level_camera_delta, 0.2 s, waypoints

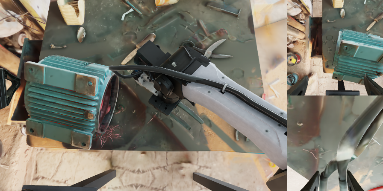R 53 587 150, -2 100 1, 59 0 81, 44. L -299 353 131, 0 89 46, 100 2 -3, 92. Camera 658, -2 96 28, 100 2 0

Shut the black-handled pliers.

R491514501496532498456 L500500500
